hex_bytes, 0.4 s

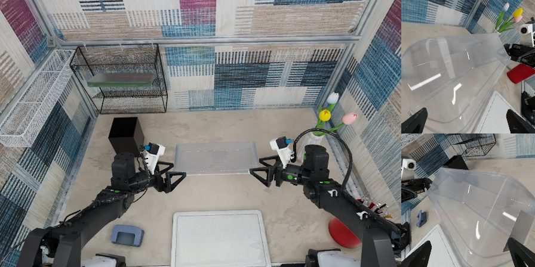R 177 695 423, -85 29 44, 53 47 71, 91. L -99 703 414, 84 29 46, 55 -48 -69, 91. Camera 872, -2 77 63, 100 2 0

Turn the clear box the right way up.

94A872856815699AB700C93F7788347F369D548000
